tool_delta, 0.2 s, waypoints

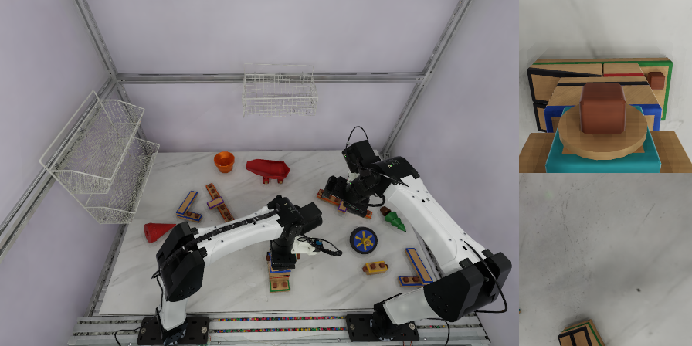R 240 644 430, -20 94 29, 87 30 -38, 87. L 66 747 298, 0 100 1, 6 1 -100, 63. Camera 878, 0 76 65, 100 0 0

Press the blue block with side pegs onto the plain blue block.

R500500500500500500499 L498500505499499499459
